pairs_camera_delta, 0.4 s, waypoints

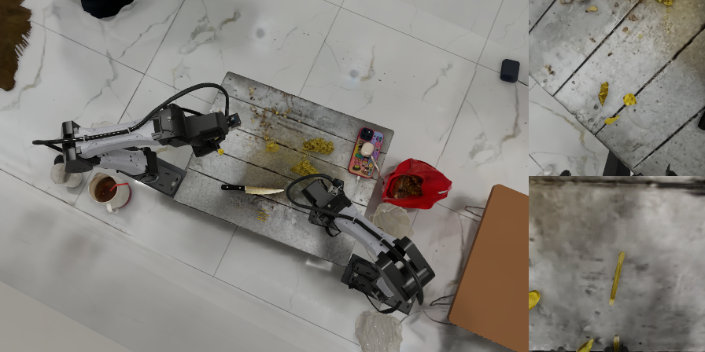R 182 132 1415, 0 18 98, 95 32 -6, 2. L -149 -108 1281, 24 -2 97, 38 92 -8, 50. Camera 1428, 0 -18 -98

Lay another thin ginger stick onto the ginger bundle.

R: position x=-69 y=-25 z=-39 rotation rx=+4.2 ry=-6.4 rz=-23.2 grip=-2 | L: rotation rx=+0.0 ry=+0.1 rz=+0.0 grip=+1
